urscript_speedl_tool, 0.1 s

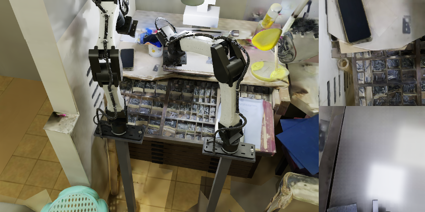R 73 883 1065, 6 84 54, 100 -5 -3, 14. L -152 714 1052, 10 88 46, 98 0 -22, 94. Camera 1020, 0 74 67, 100 0 0

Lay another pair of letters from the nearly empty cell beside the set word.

speedl(in_tool([-0.014, -0.007, -0.035, 0.00, 0.00, 0.00]), a=5) # right
rq_move(205) # right
speedl(in_tool([0.000, 0.000, 0.000, 0.00, 0.00, 0.00]), a=5) # left
rq_move(0) # left
